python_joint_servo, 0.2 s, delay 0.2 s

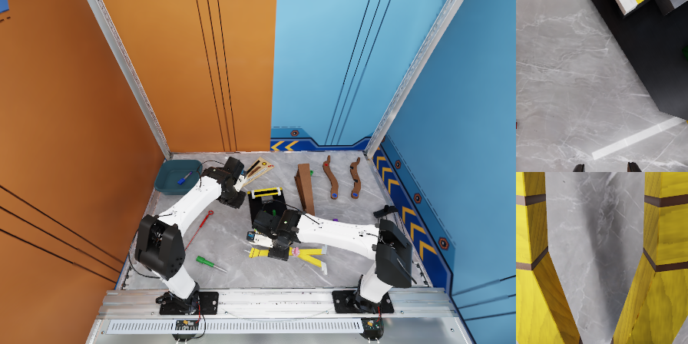R joints 63 97 75 -60 4 -15, 160 -10 91, 12 7 -99, 97 -20 11, 57. L joints -25 95 81 -61 0 0, 328 152 141, 24 -10 -97, -43 -91 -1, 26. Camera -129 51 876, 64 1 -76, 0 -100 -1
right.servo_j([1.106, 1.698, 1.315, -1.043, 0.073, -0.262])
right.gripper.move(0.057)
left.servo_j([-0.438, 1.656, 1.420, -1.064, -0.001, -0.005])
left.gripper.move(0.026)

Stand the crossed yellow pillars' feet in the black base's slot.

right.servo_j([1.083, 1.430, 1.228, -1.007, 0.196, -0.206])
right.gripper.move(0.016)
